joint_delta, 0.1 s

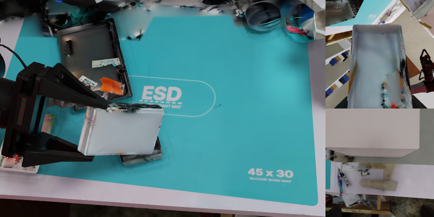R joints -14 77 98 -84 -7 -12, 276 -355 316, 46 2 -89, 0 -100 -2, 92. L joints 1 118 70 -84 72 -2, 269 159 124, -20 -95 -24, 68 -30 66, 64. Camera -2 -6 703, 45 12 -88, 6 -99 -11

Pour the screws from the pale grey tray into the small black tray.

L495478490522496473490
